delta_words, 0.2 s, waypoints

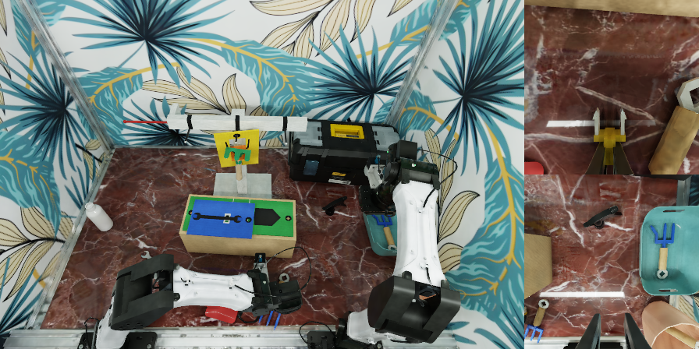R 302 652 406, -1 96 29, 100 1 1, 23. L 11 879 243, 2 93 36, 100 -2 0, 8. Camera 896, 1 78 62, 100 -2 0

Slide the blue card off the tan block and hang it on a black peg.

R right 0 tipaway 0 open 1 L right 0 tipaway 0 open 25
